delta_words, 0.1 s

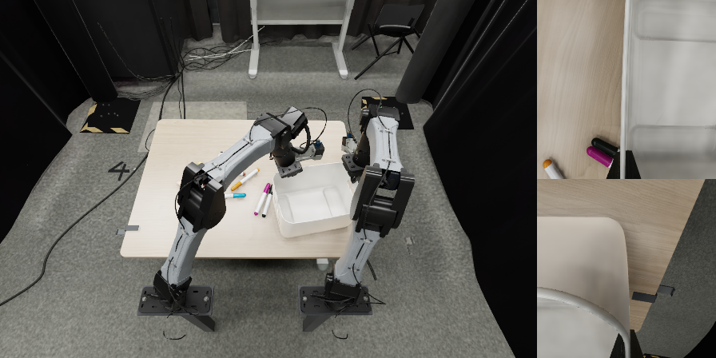R 278 756 499, -4 99 -11, 97 6 22, 3. L 89 757 523, 33 94 7, 24 -1 -97, 3. Camera 902, 1 83 55, 100 -1 0

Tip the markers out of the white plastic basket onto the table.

R left 2 down 21 near 10 tipnear 3 tipleft 1 open 33 L right 1 down 29 near 11 tipnear 4 tipleft 2 open 33
